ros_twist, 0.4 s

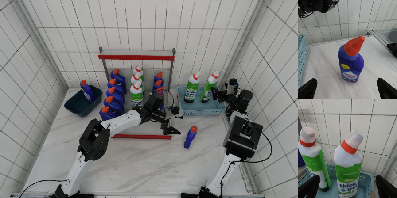R 565 -468 208, 95 31 -7, 31 -95 1, 91. L 327 -212 169, -23 -91 -34, -97 24 -1, 92. Camera -116 -57 900, 65 1 -76, 1 -100 0

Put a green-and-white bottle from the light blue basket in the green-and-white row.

right_twist: {linear: {x: 0.000, y: 0.001, z: 0.002}, angular: {x: 0.00, y: -0.01, z: 0.00}}
right_gripper: {position: 0.092}
left_twist: {linear: {x: 0.000, y: -0.001, z: 0.000}, angular: {x: 0.00, y: -0.01, z: 0.01}}
left_gripper: {position: 0.092}
